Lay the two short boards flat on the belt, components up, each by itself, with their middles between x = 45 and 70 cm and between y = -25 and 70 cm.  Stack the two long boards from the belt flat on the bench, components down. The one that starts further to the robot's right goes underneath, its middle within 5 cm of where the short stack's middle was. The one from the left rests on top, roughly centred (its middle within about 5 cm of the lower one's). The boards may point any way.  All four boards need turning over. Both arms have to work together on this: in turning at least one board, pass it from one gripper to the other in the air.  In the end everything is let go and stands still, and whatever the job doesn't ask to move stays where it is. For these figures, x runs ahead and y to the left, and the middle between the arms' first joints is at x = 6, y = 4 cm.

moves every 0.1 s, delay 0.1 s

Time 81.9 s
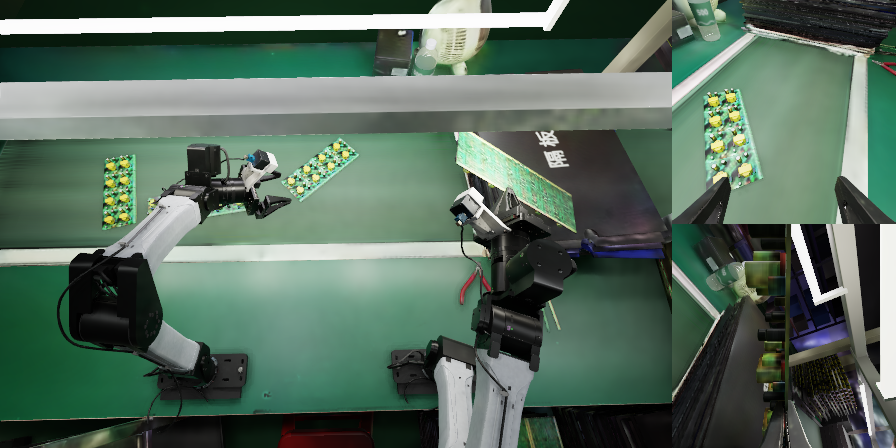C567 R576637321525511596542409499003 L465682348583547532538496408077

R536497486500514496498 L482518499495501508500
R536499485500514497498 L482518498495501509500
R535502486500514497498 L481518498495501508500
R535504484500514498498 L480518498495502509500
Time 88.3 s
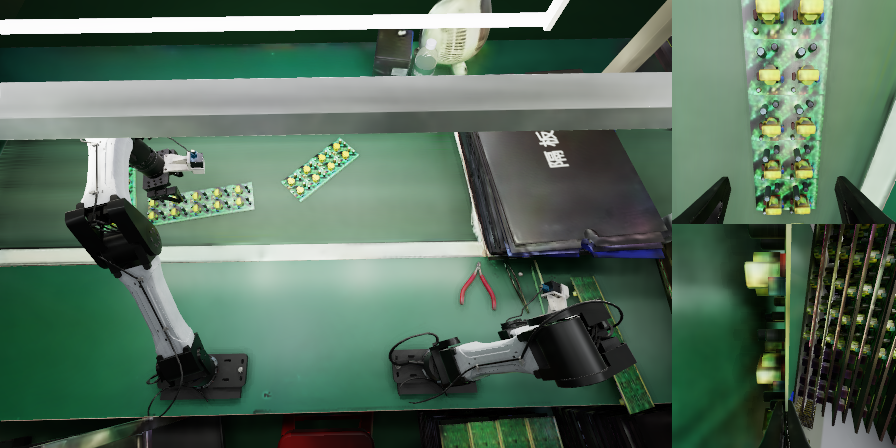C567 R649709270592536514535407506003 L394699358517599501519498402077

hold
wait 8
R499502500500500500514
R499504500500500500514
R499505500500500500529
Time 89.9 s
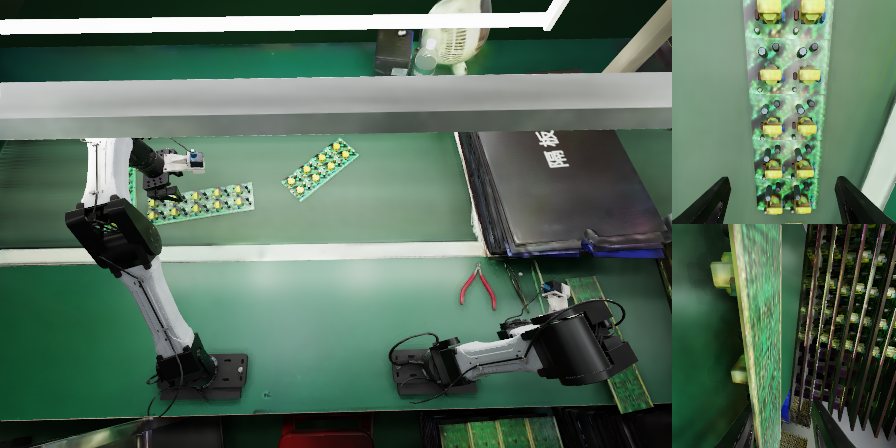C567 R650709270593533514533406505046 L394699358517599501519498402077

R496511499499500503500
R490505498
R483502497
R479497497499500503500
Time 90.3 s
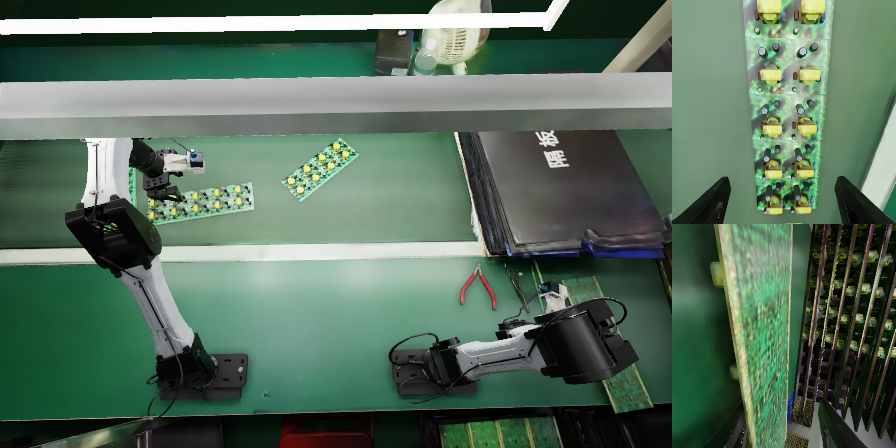C567 R648710270593534514534406505051 L394699358517599501518498402077

R481490498
R485490499499500505500
R485498499498500510500
R484505499497500514500 L503514500
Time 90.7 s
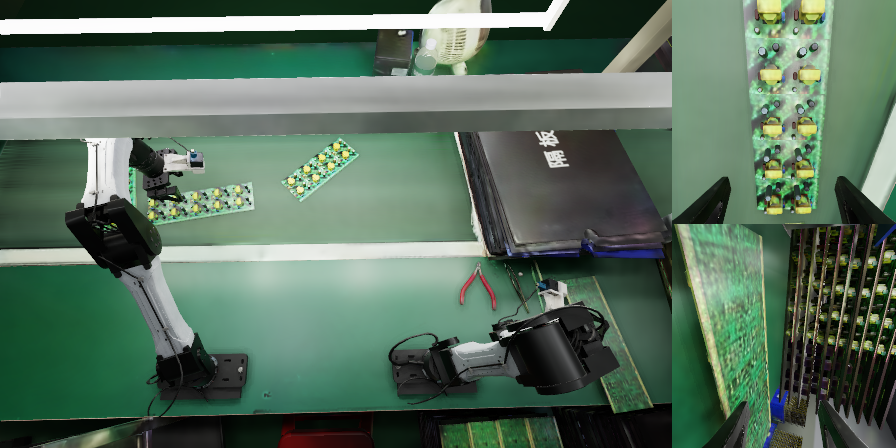C567 R645701270595528514528404504051 L394699358517599501518498402077

R483509499497501517500 L506526499502500500500
R487517499497501516500 L505525497
R489516499497501516500 L505517501504499501500
R489517498496501516500 L504504509509499502500
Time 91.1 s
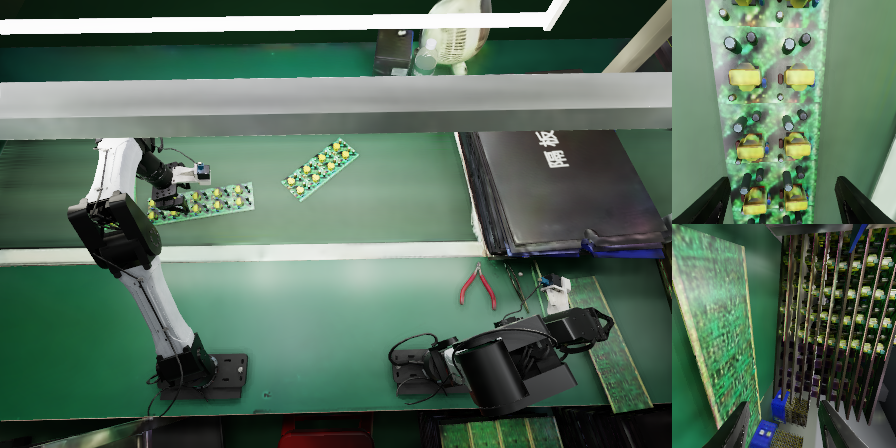C567 R642696271593532514532405504051 L394711355519598496518492402077

R489510499497501514500 L506504507508499502500
R492507499497500511500 L506501505507499501500
R492510499497500511500 L505498506506499501500
R491511498497500511500 L504496506506499501500
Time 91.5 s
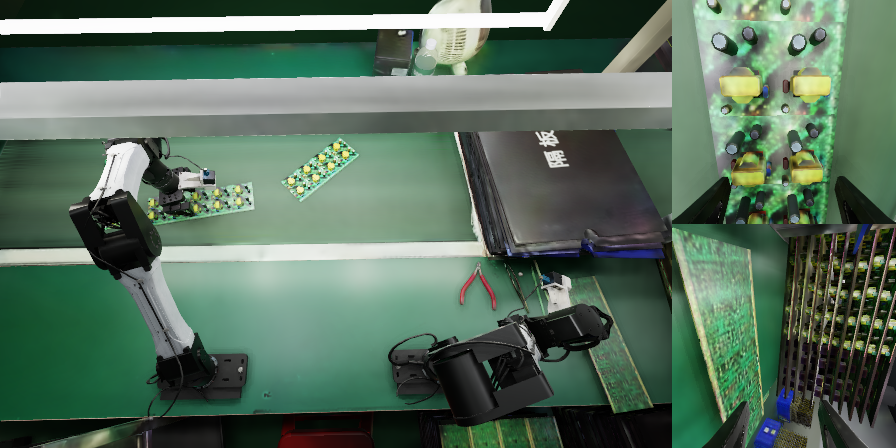C567 R640694271592536514536407505051 L396716355518598498518495402077

R492508499498500510500 L504495505505499501500
R493504499498501509500 L505495503505499500500
R494504500498501508500 L505495502504499500500
R494507499498501508500 L505494501504499500500
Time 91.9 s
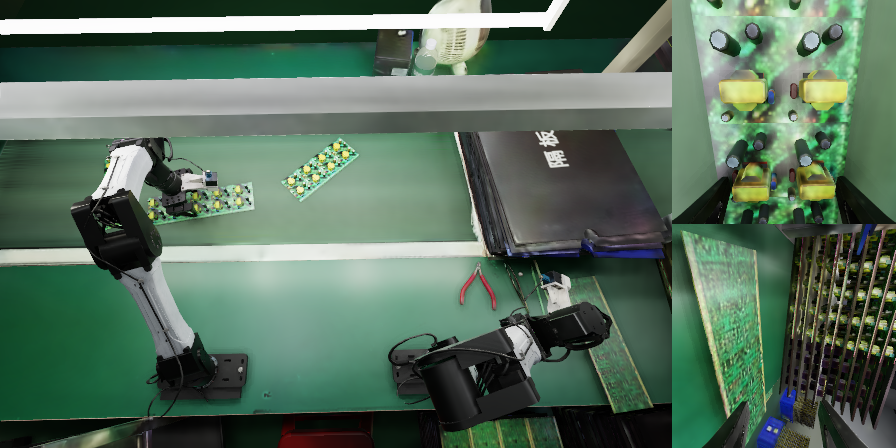C567 R639693271591540514539408506051 L396718356517599500519497402077

R494507499498500508500 L505496501503499500500
R493505498498500508500 L505499501
R495504499499500507500 L506499501
R496505499499500506500 L505499501
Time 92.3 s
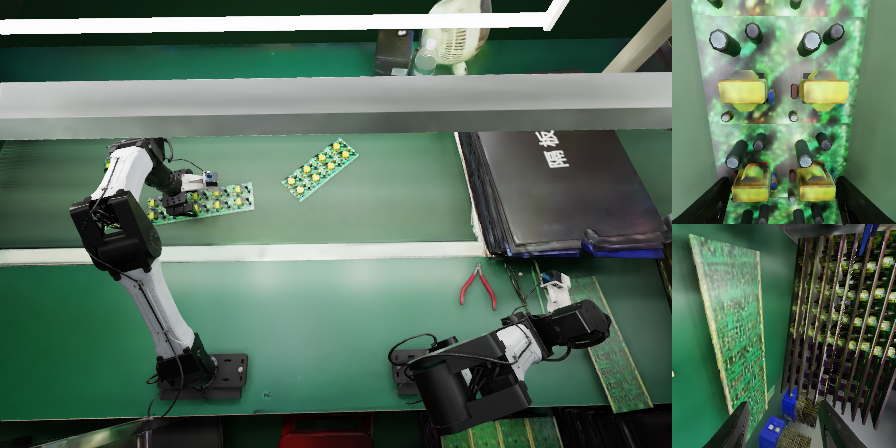C567 R638692271590542513541409507051 L396719356517599502519498402077

R496508500499500506500 L505498501
R496509500499500506500 L505498501
R497508500499500506500 L506498501
R497507499499500505500 L505498501
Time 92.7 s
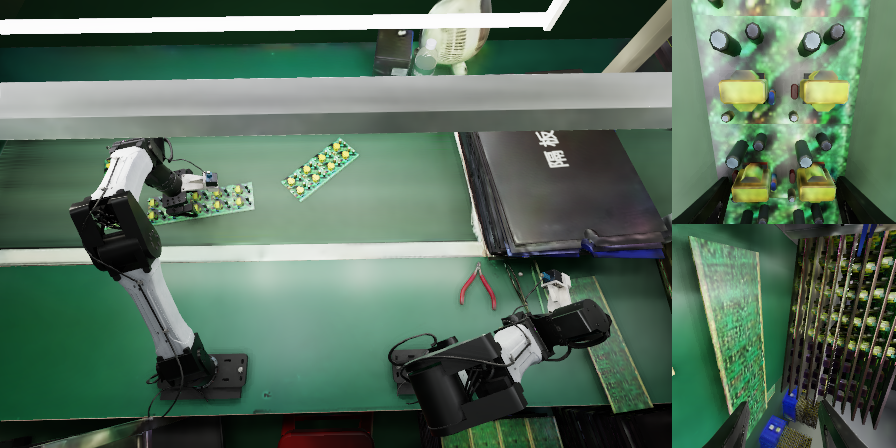C567 R638692271589543513542410507051 L396719356517599502519499402077

R498506499499500505500 L505498501
R498505499499500503500 L505498501
R498503500 L505498501
R499502500 L504498501
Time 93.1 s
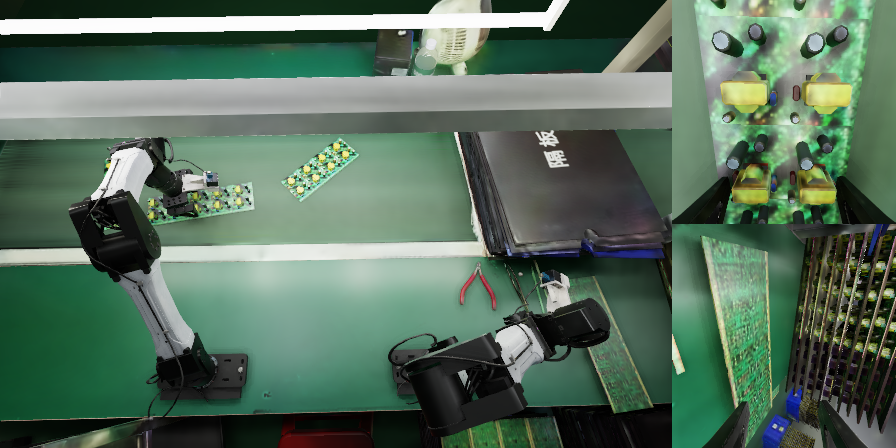C567 R637693271588546513546411507051 L396719356516599503520500402077

L503498500
L502498500
L500498498
L498498498
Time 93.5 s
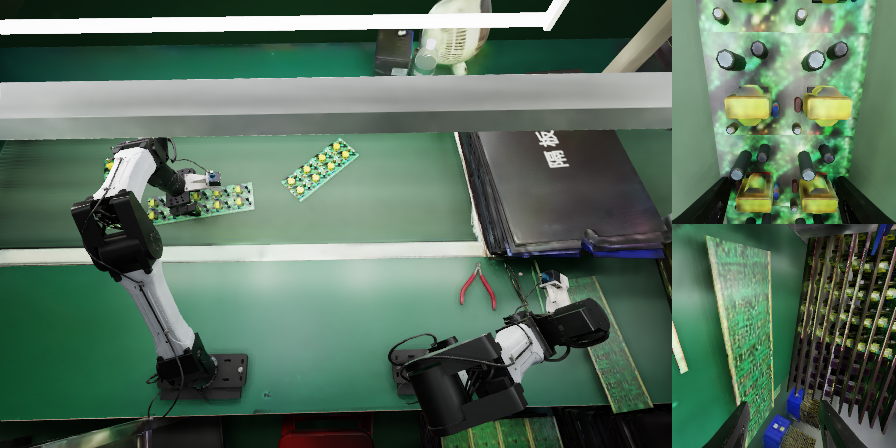C567 R637694271587547513546412507051 L398719357517598504519500402077

L497498498
L497498498
L498498498
L498498498
L499498498
L499498498
L499498498
L499498498
L499498499
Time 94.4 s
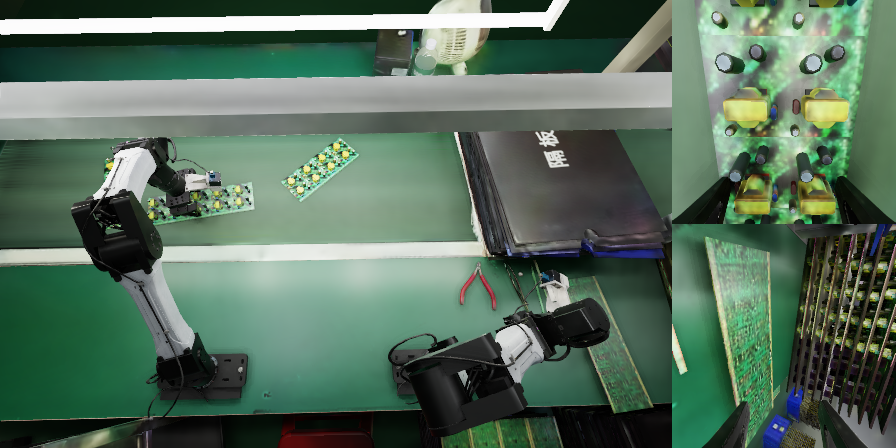C567 R637693271588546513546411507051 L398719357517598503519500402077

hold
L498499501
L498499502
L498499502
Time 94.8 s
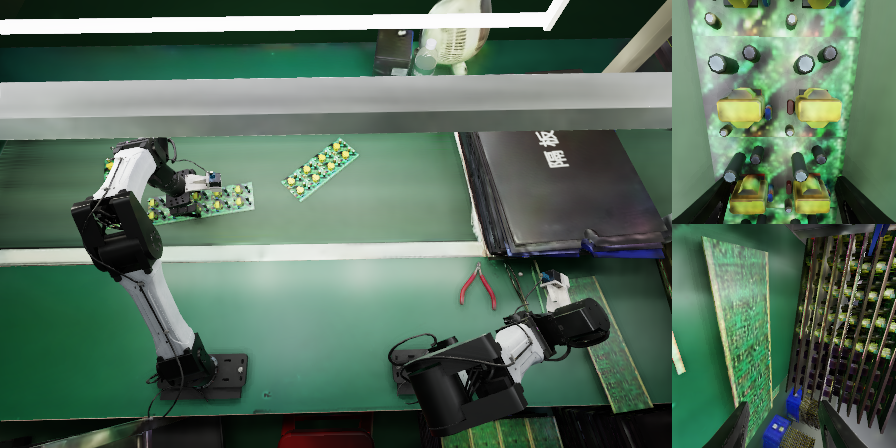C567 R637693271588546513546411507051 L398719356518598502519499402077

L498499502
L498499502501500500460
L499499502501500500460
L500499501500500500460
L500499502501500500460
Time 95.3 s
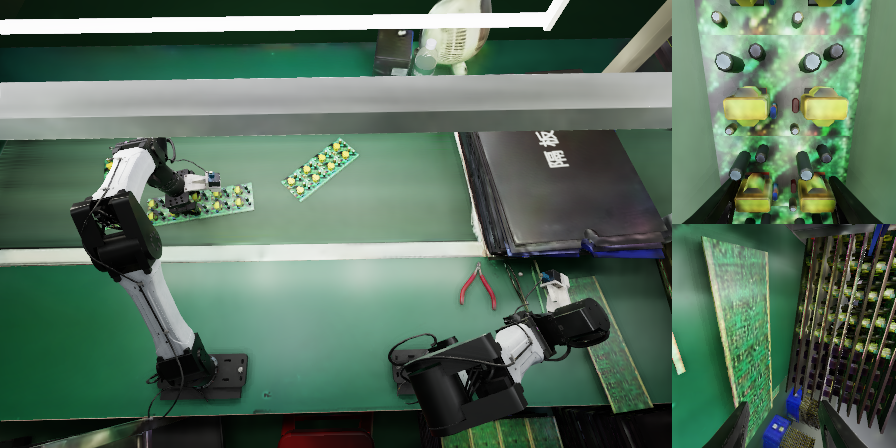C567 R637693271588546513545411507051 L398718356518598503519499402066

L500500502501500500460
R497496497502500504500 L501485502
R495491494504499506500 L501469502
R494487493504499507500 L501462502
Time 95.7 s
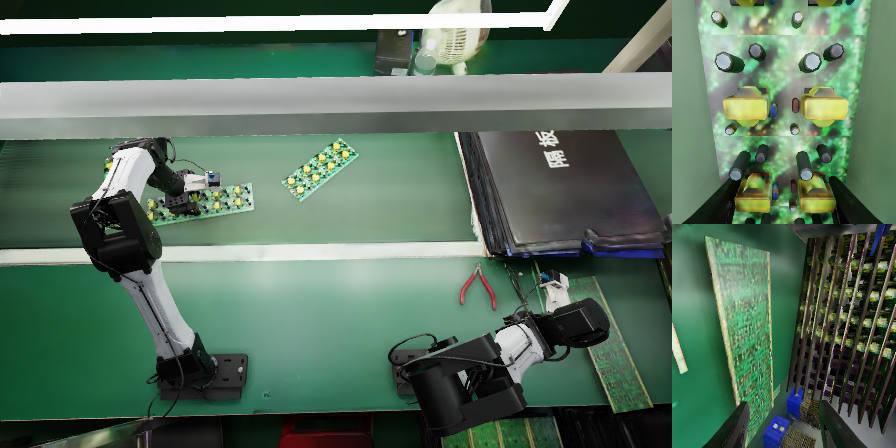C567 R636693271587547513547412507051 L398718356518598502519499402066

R492481494506498508500 L507455500502499499490
R487482497507496511500 L513453495502498497490
R485487498507496512500 L517457493502497496490
R479488502508495513500 L524458493503495493490
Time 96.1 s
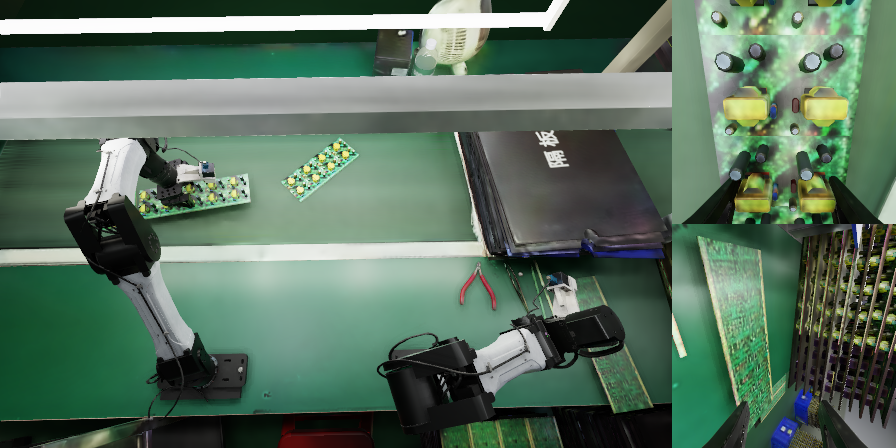C567 R635686268585551516551414502051 L398704356518598505520502402066

R474489505509495515500 L532460494505494491490
R474489505509495514500 L534465495505494490490
R470486508511495514496 L540469494505494488490
R466487511512494516500 L543474493504493486490
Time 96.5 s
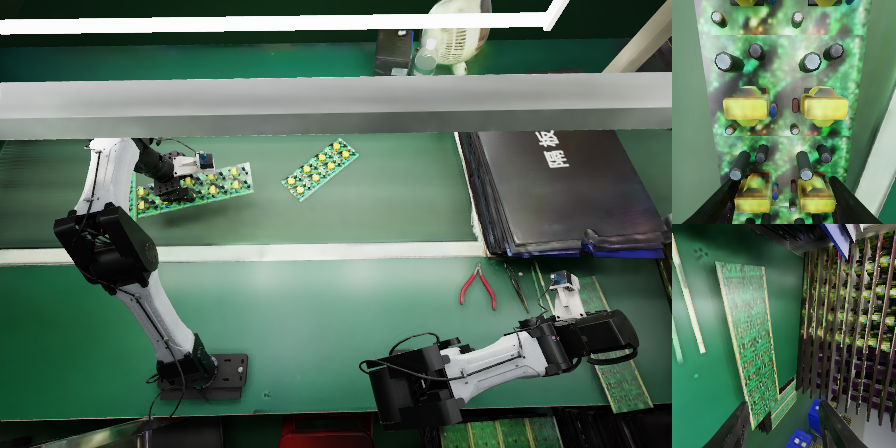C567 R630682269580556522558418499051 L404694355522597511523506403066

R466488512511495515500 L540479493503494487490
R463486515512494515500 L544480496504494485490
R458487517513494516500 L546479498506494484490
R460488518512494516500 L543481499506494485490
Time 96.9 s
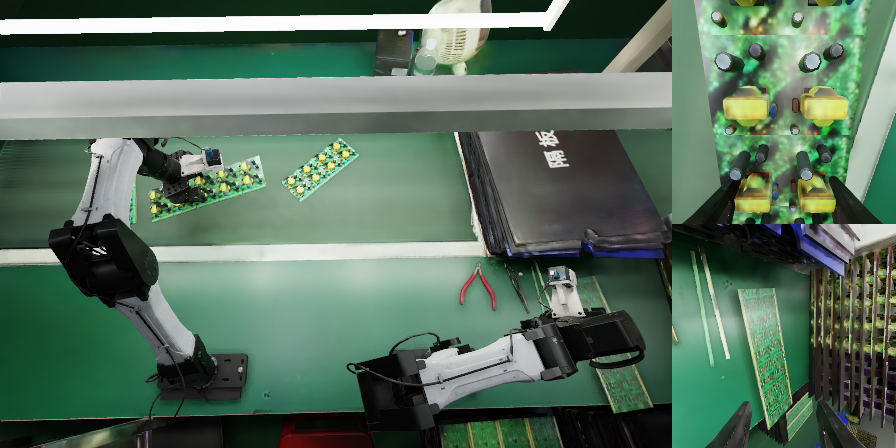C567 R621677272573561531566425493048 L415688351531594514528505404066

R457486521513493516500 L546481500506494484490
R456486523513493517500 L548481502507494483490
R458489521513494516500 L545484502506495483490
R457488522513494516494 L548483503506496482490
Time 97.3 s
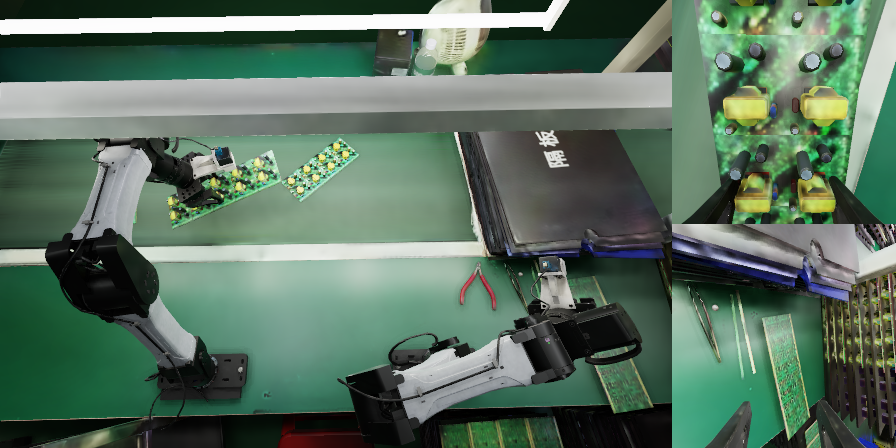C567 R611671278564564543573433490048 L427683348541589518533504406066

R456488522513494517494 L549482504506496480490
R459488521512494516500 L546483504506496481490
R459487521512495516500 L548482504506496480490
R459488521513495516500 L550480505507496480490
